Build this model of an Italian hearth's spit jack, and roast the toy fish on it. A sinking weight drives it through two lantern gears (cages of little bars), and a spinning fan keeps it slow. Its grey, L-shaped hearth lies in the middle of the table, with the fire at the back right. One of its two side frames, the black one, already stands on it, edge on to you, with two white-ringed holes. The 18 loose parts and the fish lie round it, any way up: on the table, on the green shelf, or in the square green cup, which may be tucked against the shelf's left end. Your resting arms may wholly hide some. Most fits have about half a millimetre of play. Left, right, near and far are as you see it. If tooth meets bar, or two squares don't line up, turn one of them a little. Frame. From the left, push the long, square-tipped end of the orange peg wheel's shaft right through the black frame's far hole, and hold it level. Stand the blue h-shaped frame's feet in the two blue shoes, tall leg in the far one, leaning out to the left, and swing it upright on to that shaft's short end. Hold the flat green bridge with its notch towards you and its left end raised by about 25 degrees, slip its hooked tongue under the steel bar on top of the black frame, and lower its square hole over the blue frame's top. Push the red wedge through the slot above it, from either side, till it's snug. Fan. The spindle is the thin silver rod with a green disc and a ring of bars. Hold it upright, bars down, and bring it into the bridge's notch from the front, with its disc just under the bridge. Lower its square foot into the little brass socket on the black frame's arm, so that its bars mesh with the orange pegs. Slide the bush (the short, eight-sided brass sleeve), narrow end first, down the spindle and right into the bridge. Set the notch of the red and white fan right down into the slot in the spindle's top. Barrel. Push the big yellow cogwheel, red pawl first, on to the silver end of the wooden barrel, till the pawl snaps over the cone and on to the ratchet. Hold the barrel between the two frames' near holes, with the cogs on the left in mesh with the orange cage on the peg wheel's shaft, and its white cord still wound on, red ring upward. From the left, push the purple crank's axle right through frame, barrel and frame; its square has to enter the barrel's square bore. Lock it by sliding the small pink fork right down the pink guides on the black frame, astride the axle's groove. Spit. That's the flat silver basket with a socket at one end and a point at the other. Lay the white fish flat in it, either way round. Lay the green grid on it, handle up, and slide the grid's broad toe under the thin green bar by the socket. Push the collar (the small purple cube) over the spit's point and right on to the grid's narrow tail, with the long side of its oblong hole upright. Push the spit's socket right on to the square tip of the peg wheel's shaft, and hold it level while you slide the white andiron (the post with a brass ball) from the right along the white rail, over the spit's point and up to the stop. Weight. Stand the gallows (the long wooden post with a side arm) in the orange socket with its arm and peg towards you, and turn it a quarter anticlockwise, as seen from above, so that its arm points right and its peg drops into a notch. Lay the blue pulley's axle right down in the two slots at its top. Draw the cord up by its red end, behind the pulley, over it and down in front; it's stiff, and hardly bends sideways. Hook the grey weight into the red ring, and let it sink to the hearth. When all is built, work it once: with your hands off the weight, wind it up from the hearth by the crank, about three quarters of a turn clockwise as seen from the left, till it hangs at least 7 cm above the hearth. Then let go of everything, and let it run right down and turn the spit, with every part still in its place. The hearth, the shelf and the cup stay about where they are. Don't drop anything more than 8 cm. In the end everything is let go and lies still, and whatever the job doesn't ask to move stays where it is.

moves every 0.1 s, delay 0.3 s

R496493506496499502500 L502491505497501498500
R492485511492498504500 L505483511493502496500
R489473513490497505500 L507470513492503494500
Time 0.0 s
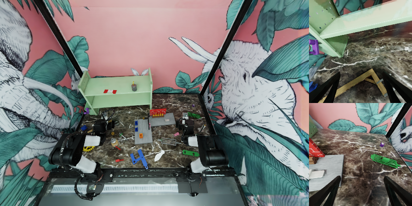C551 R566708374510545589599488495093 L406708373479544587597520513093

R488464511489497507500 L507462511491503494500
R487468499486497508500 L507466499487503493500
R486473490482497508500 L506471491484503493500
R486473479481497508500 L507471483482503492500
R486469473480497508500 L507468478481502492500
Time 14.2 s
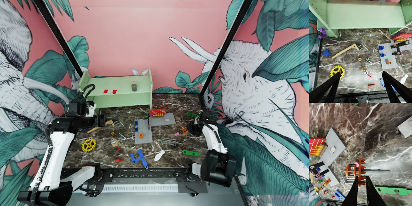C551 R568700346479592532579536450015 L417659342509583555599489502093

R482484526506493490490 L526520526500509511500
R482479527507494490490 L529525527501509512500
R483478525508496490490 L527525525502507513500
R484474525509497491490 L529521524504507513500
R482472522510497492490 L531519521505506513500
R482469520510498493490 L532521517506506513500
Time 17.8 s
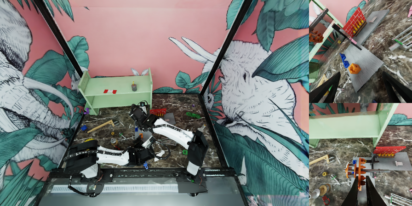C551 R481679359487572568599506513015 L488705330514549586571555457093

R490522509505504500490
R490522509505503500490
R490523508504503499490
R493522507504503499490
R494519507504503499490
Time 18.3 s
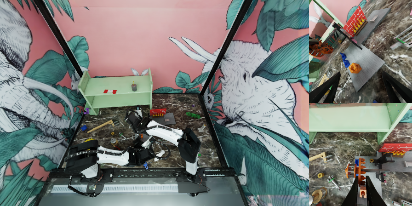C551 R475687359488572569599503514015 L488706330514549586571556457093

R495516507504503499490
R495516507504503499490
R496516506503503498490
R495515506503503499490
R496511506504503499490
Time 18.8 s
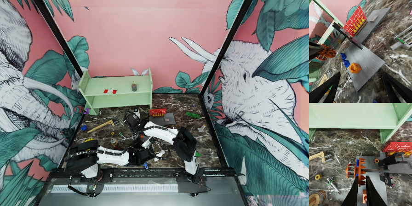C551 R473692360488572569599502515015 L488706330514549586571556457093

R497506506504503500490
R497504507505503501490
R498503507504503501490
R498503507504503501490
R499504506504503500490
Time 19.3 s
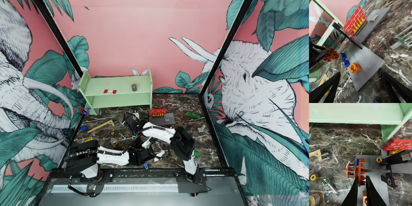C551 R472696360489572568599500515015 L488706330513549586571556457093

R499504505504503500490
R499503504503503500490
R500502501
hold
hold
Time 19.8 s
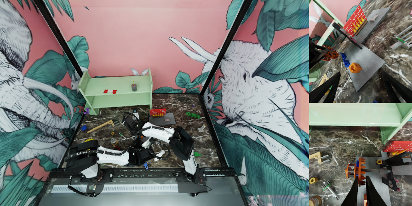C551 R471696361490570571599500513015 L488706330513549586571556457093

hold
R501501499
R501502499
R501502499
hold
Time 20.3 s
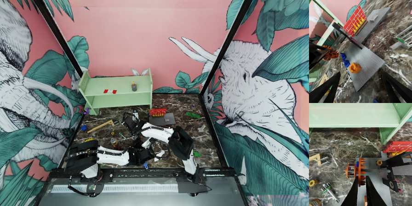C551 R471696362491569572599501511015 L488706330514549586571556457093

R501501499
R501502499
R501502499
R501502499
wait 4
R505508502
R508514505
R508513506
R502508510
R498504514501499503490
R497505514
R497507512
R497505511
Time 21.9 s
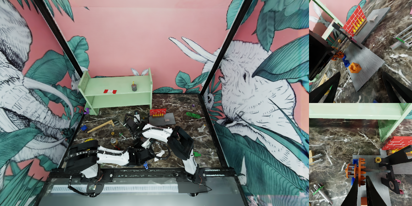C551 R474701362493570571599498511015 L488706330514549586571556457093

R497500511
R497496512
R497493514
R497492513
R497493511
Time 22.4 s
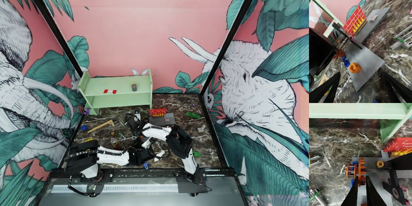C551 R474704364492570571599499512015 L488706330514549586571556457093

R497494508
R498494508
R498494508
R498494508
R498495506
R498497503
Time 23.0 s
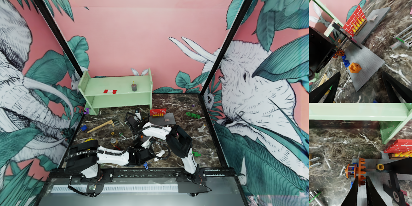C551 R474703366492570571599499512015 L488706330514549586571556457093

R498497501
R497497500
R498497500
R498497500
R498497500
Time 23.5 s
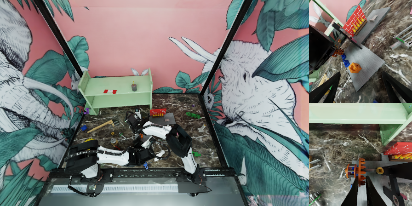C551 R474703368492570571599500512015 L488706330514549586571556457093

R498497500
R498497500
R499497500
R499498501
R499498501
R499498501
R499498501
R499498501
R499498501
R499498501
R500498501
R499498501
R500498501502501500490
R500499500
hold
R501500501503501500490
R501500501503501500490
hold
R503500502503502500490
R506500503503502499490
R507500503503502499490
R508500503503502499490
R510501503503502498490
R511501502502502498490
R513501501502502497490
R515501500501502497490
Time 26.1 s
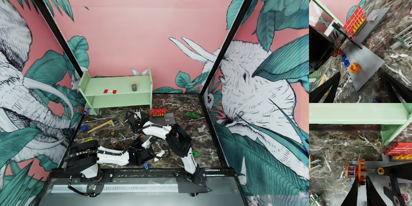C551 R473703368491570571599500512015 L488706330514549586571556457093

R517502500501502497490
R520502500500502497490
R522502499499502496490
R524501499498502496490
R527502499498502495490
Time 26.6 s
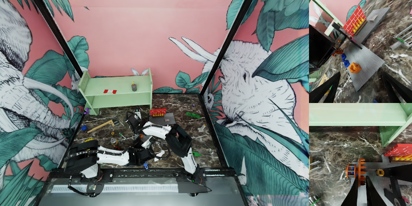C551 R473703369491568573599501512014 L488706330514549586571556457093

R530502499498502495490
R532503500498503494490
R535503500498505492490
R536504501498506491490
R539505501498507489490
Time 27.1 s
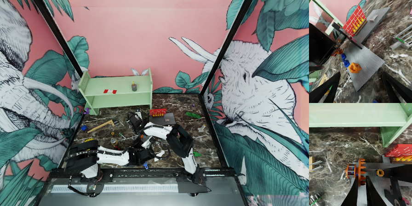C551 R473702369487567573599503514014 L488706330514549586571556457093

R542505502498508488490
R500500500500500500490
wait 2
R502500501
R501499500500501498490
R500498499499502497490
R499498498498503496490
R501497499498504495490
R501497499499503496490
R502496498500503497490
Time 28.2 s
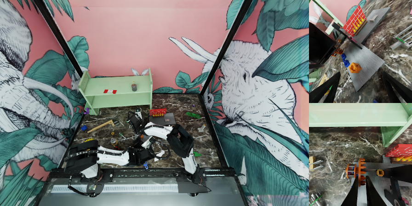C551 R473702369488568572599502514014 L488706330514549586571556457093

R502496498501502497490
R502496498502502498490
R502496498502502498490
R502496498502502498490
R502496498502501498490
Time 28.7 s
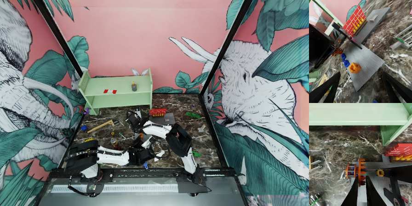C551 R473702369490570571599501512014 L488706330514549586571556457093

R502496500
R502496501
R501496502
R501496502
R502497502
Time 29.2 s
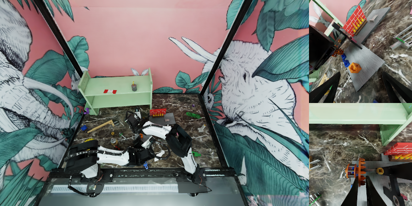C551 R473703368492570571599500512014 L488706330514549586571556457093

R503498503
R504499503501501499490
R504500503
R504501503
R505501502
R505502502
R505503502
R505503502
R505503502
R507503502
R508503503
R510503503
R511503502
R511503501500501498490
R511503501
R514503501
R516504501
R518504501
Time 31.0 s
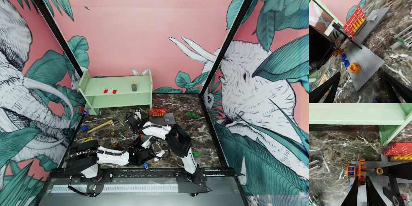C551 R474703368493569572599499511014 L488706330514549586571556457093

R519503501
R521503502498501498490
R522503502497501498490
R519502502
R518501501
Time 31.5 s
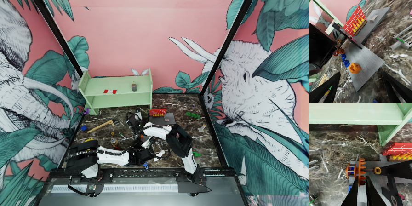C551 R476703368494568573599498511014 L488706330514549586571556457093

R518501501
R521502501497501499490
R522502502497501498490
R525503503497502496490
R528504503497503495490
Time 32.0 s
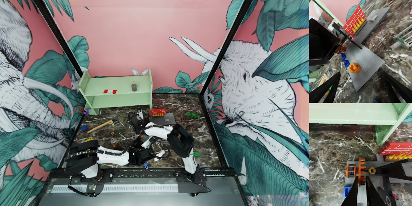C551 R478703369494567574599497510014 L488706330514549586571556457093

R529505503497504494490
R500500500500500500490
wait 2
R503500502
R505502502499501499490
R507505501498501499490
R506505500
R508508500496500498490
R510510499495500498490
R510511499495500498490
R510508501496501498490
R510505502497501498490
R510505503497501498490
R510502504498501498490
R509499506499501499490
R509499506
R509496507
R509494509501502499490
R508493509
R508493506
R508492503500501498490
R508492502
R508495500
R508497499499501498490
R508498499
R508501497497500497490
R509503496497500497490
R509503496497500497490
R509506494496500497490
R509509493495500497490
R509509492495500497490
R510507495495500497490
R511505498496501497490
R511505498496501497490
R511503500497501497490
R510501502498501498490
R513501502498501498490
R515502502498501498490
R518502502498502497490
R521503503498502496490
R522503503498503496490
R525503503498503495490
R528504503498504494490
R529504503498504493490
R532505504498505492490
R534505504498506491490
R535506504498506491490
R535505504498506491490
R535505504498506491490
R532505503498505492490
R529505502498504493490
R526504502497503494490
R525504501497503494490
R517503500497501497490
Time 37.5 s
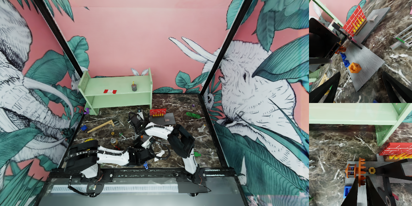C551 R478703368494567574599498511014 L488706330514549586571556457093

R514502499497501498490
R513502499497500498490
R510501499497500499490
R507500498497499500490
R507500498
R504499498497498501490
R501499498497497503490
R500499497497497503490
R500499498497497503490
R500499498497497503490
R500499498497497503490
R500499498497497503490
R500499498497497503490
R500499497498497503490
R500499498498498502490
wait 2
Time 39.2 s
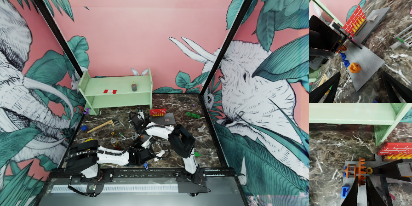C551 R480703369494568573599497511014 L488706330514549586571556457093

hold
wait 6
L503502499498504506500
L506503498496509512500
L512503495495514516494
L517503493494518517494
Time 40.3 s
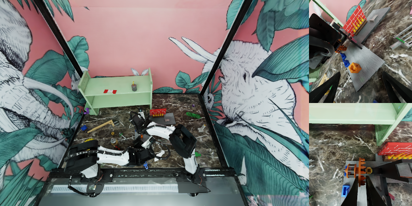C551 R480703369492569572599499512014 L488706330514549586571556457093

L520503490494521518493
L523503487494523518500
L524502486495524517495
L525502485495525516500
L522503484496525516495
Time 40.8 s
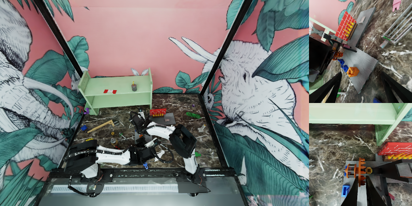C551 R480703369492569572599499512014 L493705329520555581552564443086

L522504482496526516500
L519504480496526517495
L517504479496526517500
L514505478496525517494
L510506478496525517500
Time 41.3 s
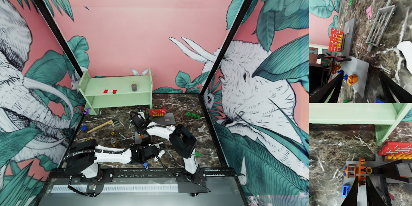C551 R480703369492569572599499512014 L502704324532564570520568429078

L506508478495524518495
L503509478495524519500
L500509478495523519495
L497510477494523520500
L492511477494522520494
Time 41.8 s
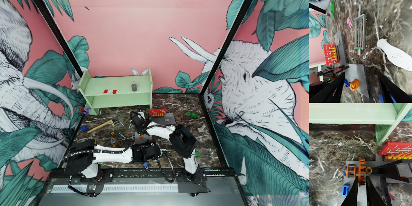C551 R480703369492569572599499512014 L506705319536572559490566426071

L489512477493521521500
L484512478493520521495
L482511480492520522500
L478511480491519522495
L476510481491519522500
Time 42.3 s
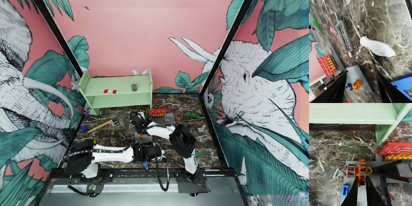C551 R480703369492569572599499512014 L504707312531583546455555430063

L472510481490518523495
L469509482489518524500
L467507484488516523494
L466506487489514522500
L470505490490511519500
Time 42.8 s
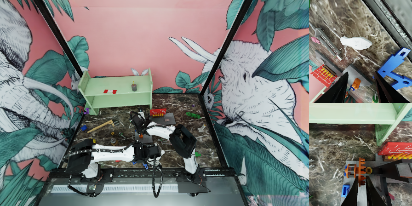C551 R480703369492569572599499512014 L497709306519592533429536439055

L474504494491509516500
L478503497491507513500
L480502500492505511500
L482502500493505510500
L484502499493505510500
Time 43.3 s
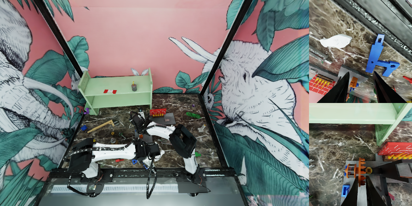C551 R480703369492569572599499512014 L490709305506597525418519447052

L484503499493504510500
L484502499493504509500
L486502497494503508500
L488502495494502506500
L491502494495501505500
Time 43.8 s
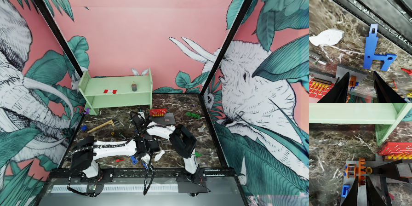C551 R480703369492569572599499512014 L486709307500598522414511450052

L492503494495500504500
L492502494496500504500
L492502494496500504500
L493502495496500504500
L495502497497500503500
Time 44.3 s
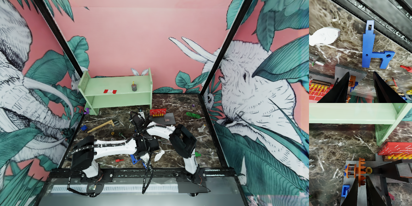C551 R480703369492569572599499512014 L485709307498598520413508452052

L497501498
hold
hold
hold
hold
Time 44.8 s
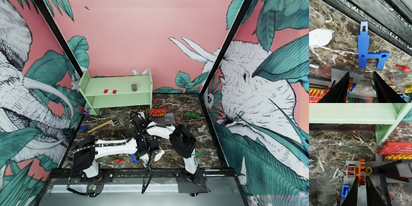C551 R480703369492569572599499512014 L483710306494598516413503452051

hold
L499510501499500500500
L498518501498500500500
L497524501497500500500
L496523500
L499520500
L501517501
L500516502
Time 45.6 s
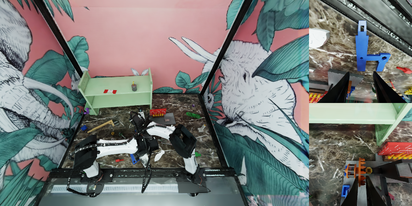C551 R480703369492569572599499512014 L482713306493599514413501451051

L499516502
L499515502
L499515501
L499515501
L499512501
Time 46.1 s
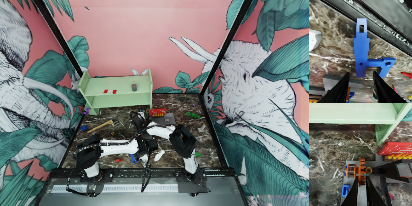C551 R480703369492569572599499512014 L482718307494599514413501452051

L499509501
L499507500
L498506499
L497506499
L497506499
